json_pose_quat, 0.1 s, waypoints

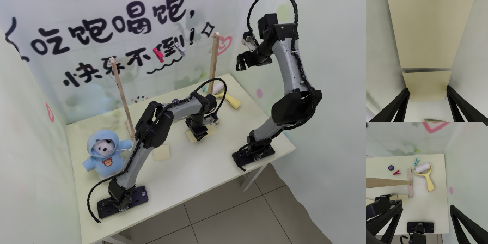R 277 -357 302, 47 0 -88, 0 -100 0, 93. L 197 -93 14, 1 1 -100, -99 -12 -1, 67. Camera -295 157 878, 55 -20 -81, -35 -94 0
{"right": {"position": [0.277, -0.357, 0.302], "rotation": [0.001, -0.970, 0.002, -0.242], "gripper": 0.093}, "left": {"position": [0.197, -0.093, 0.014], "rotation": [0.009, -0.748, 0.664, 0.000], "gripper": 0.067}}

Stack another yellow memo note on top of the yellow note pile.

{"left": {"position": [0.204, -0.074, 0.074], "rotation": [0.012, -0.750, 0.662, 0.000], "gripper": 0.055}}
